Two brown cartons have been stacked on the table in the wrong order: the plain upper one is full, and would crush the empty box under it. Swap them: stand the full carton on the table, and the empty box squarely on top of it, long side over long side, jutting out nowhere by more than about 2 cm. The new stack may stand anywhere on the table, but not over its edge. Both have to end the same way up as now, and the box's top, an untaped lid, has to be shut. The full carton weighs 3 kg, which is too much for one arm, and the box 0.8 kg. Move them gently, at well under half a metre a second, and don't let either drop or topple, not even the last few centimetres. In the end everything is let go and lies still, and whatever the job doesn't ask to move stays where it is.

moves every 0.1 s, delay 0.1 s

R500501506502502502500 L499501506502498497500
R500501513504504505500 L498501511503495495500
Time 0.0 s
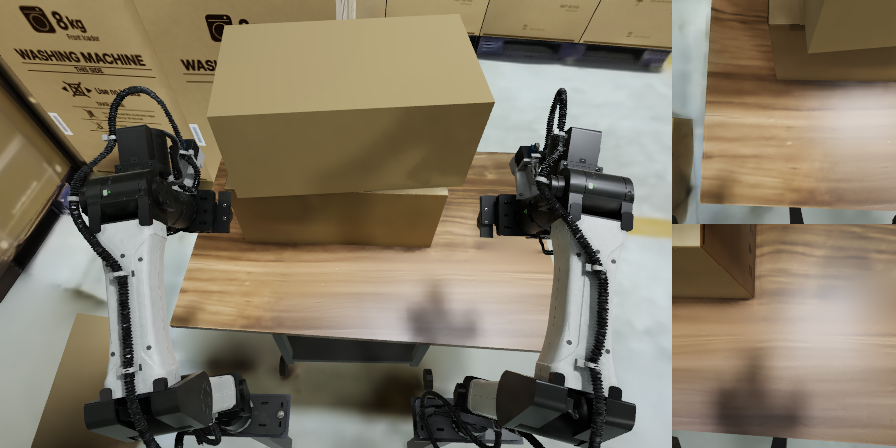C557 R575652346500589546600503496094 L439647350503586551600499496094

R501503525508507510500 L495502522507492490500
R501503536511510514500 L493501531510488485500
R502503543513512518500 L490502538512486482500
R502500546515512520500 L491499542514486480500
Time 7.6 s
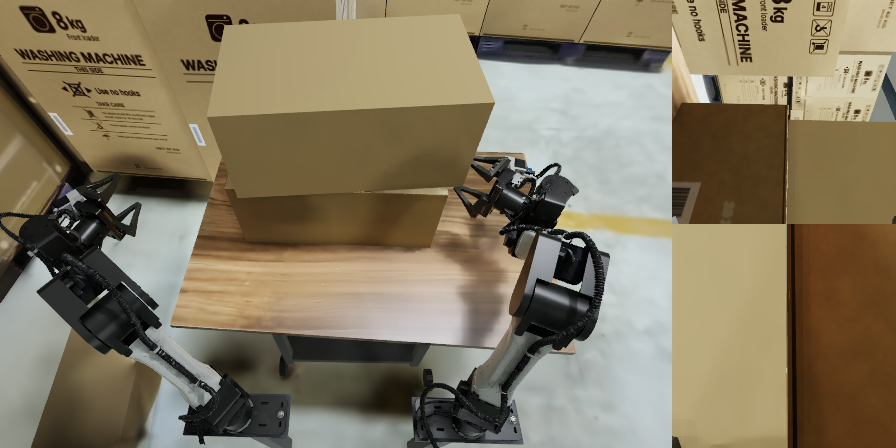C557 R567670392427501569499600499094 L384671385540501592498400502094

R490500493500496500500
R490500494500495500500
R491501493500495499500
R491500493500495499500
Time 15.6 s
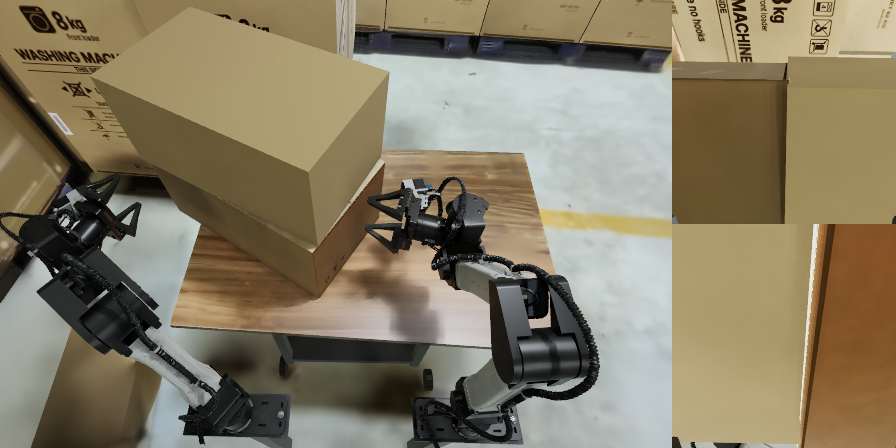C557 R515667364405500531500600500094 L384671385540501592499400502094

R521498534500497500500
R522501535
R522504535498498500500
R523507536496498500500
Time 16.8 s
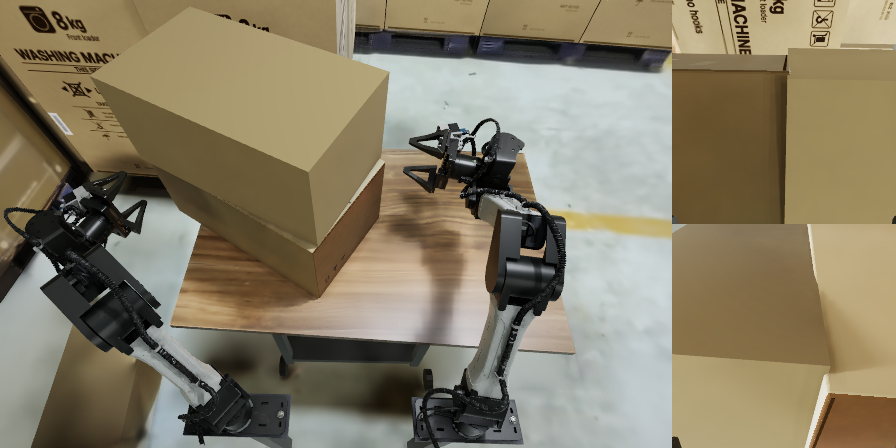C557 R537664401405499530501600507094 L388671387543501591498400502094

R480521536492500502500 L517500509500505500500
R471521528494500501500 L516500509500504499500
R467520521494501501500 L514500508500504499500
R470517517494502501500 L512500507500504500500
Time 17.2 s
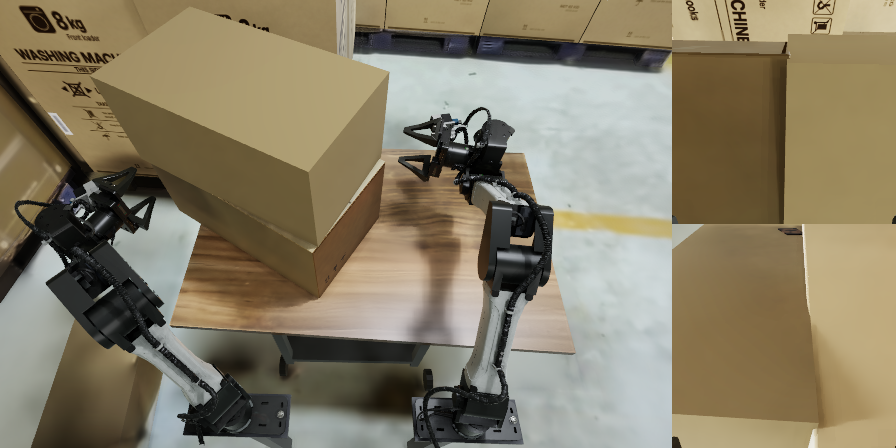C557 R534665409404499528500600504094 L392670389546501589498400502094

R476515517496503501500 L510501506500503500500
R484516516496504500500 L507501505
R487518516496504500500 L507502504
R487518514496504500500 L506502504500502500500
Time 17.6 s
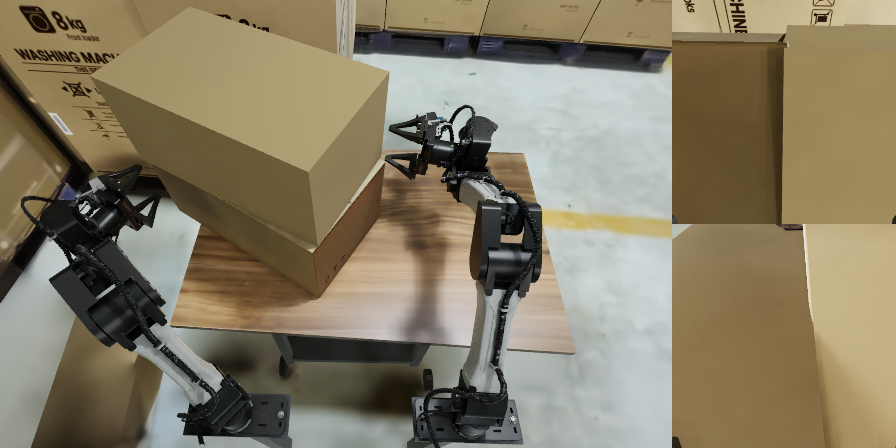C557 R527665410404499527500600503094 L394670390548500588498400501094

R486517513496504500500 L506502504
R485517513496503500500 L506502504
R485517512497503500500 L506502504500502500500
R485516512497503500500 L506502504
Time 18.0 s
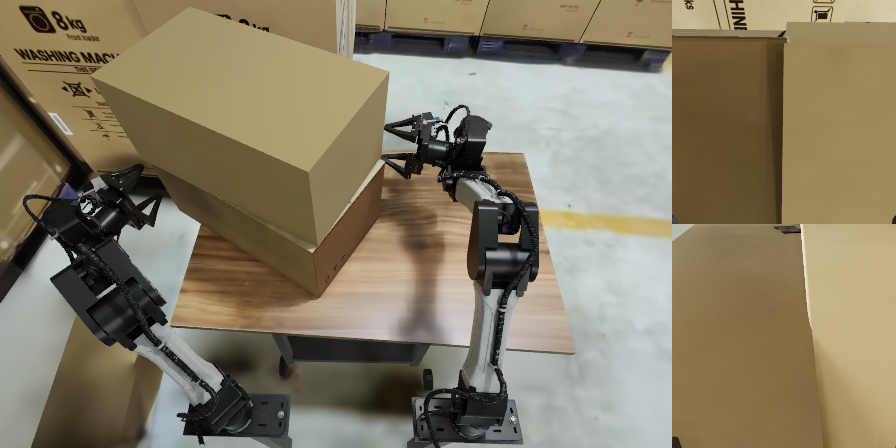C557 R525665411404499528500600502094 L395670391549500587498400501094

R487517512497503500500 L506502504
R490517512497503500500 L505502504
R493517511497503500500 L504502503
R494517511497503500500 L503502502
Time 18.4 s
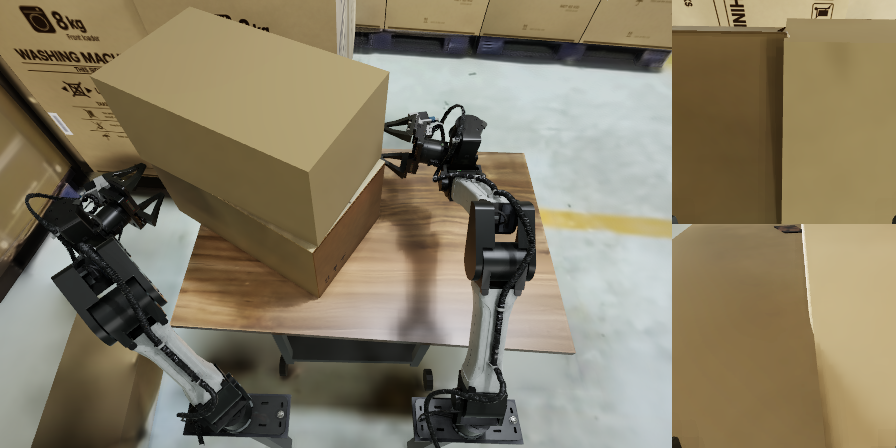C557 R522665412404499528500600502094 L396670391550500587498400501094

R494517510497503500500 L503502502
R494517510497502500500 L502502502
R495515508497502500500 L501502502
R496509505
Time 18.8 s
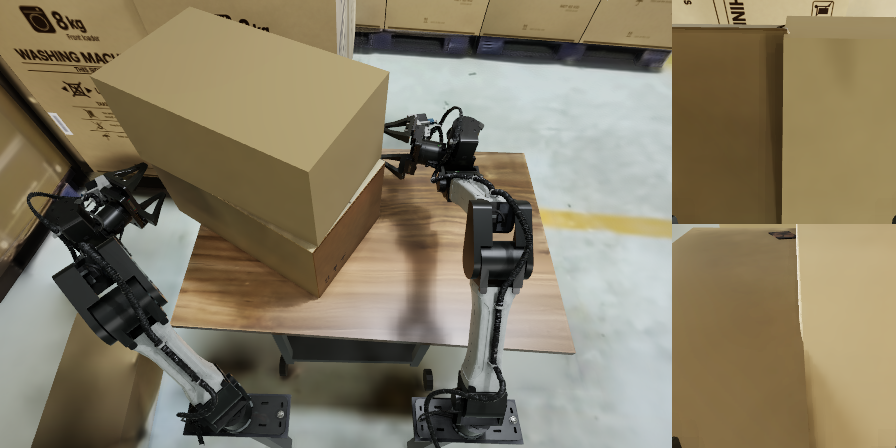C557 R522668413404500529500600500094 L397670391550500586499400501094

R499501502
R500497501
R501497500
R500498499
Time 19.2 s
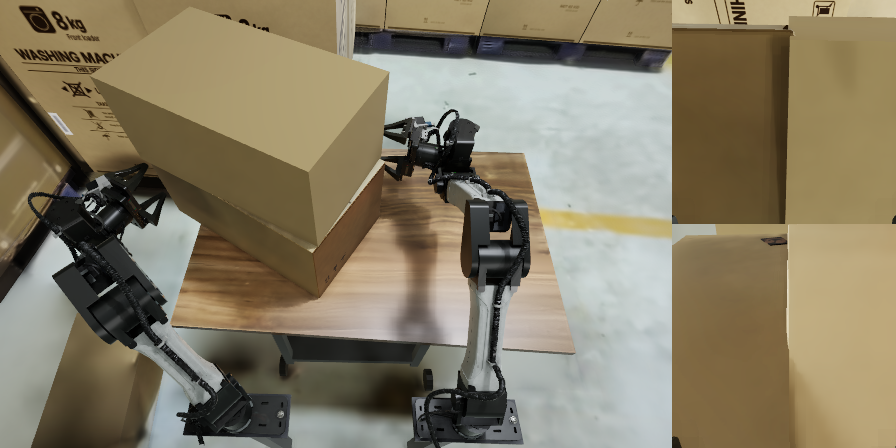C557 R521670415405500531500600499094 L397671392550500586498400502094

hold
hold
R497499494501498500500 L504500505500503499500
R495499490 L507500510500505499500
R494499488501497500500 L507500510500505499500
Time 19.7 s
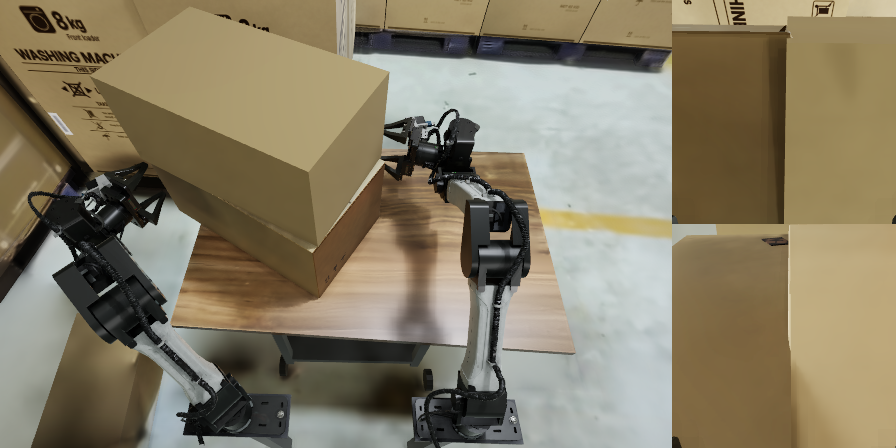C557 R521670415405500531500600499094 L397670393551500586499400501094

R493499486 L508501507499504499500
R493496486502497500500 L506500504
R494493486503498500500 L505500504
R494489485504498500500 L505502504
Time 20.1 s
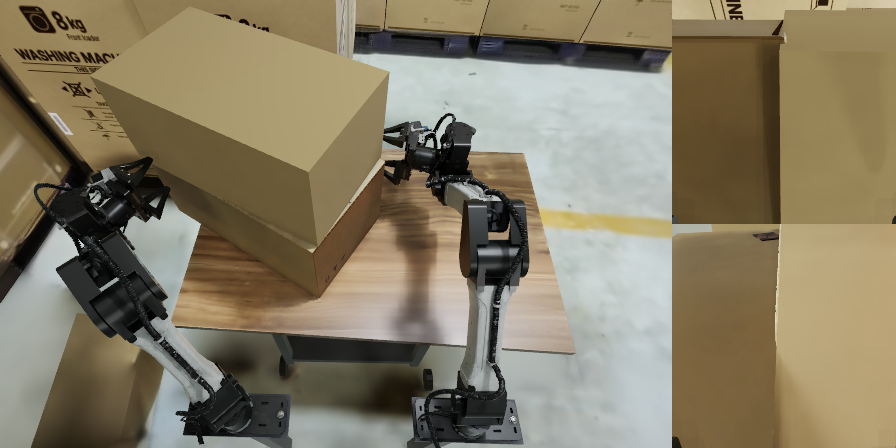C557 R519673413404501530500600496094 L399670396554500584499400500094

R495486486505498500500 L504504504
R495482486506499500500 L503505503
R496479486507499500500 L502505503
R496478486507499500500 L502504504
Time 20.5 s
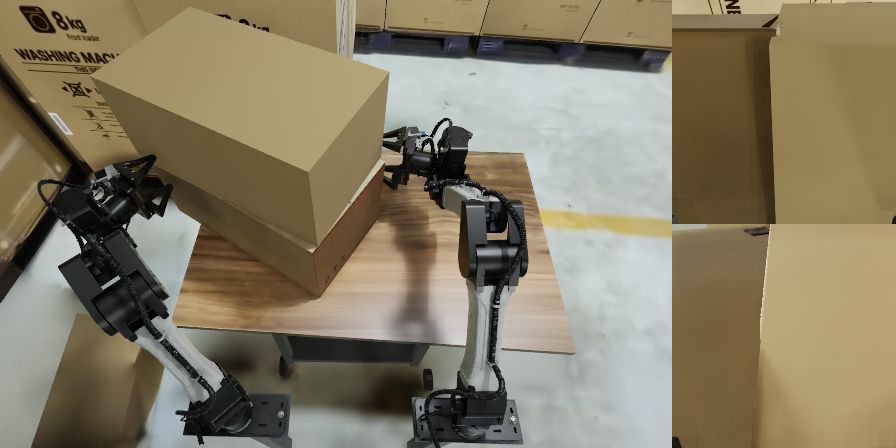C557 R518675412404502529500600493094 L401670397555500584500400500094

R496478488507499500500 L501504504
R497479488507499500500 L501504504
R496480488507499500500 L500504504
R496479487507499500500 L501504504
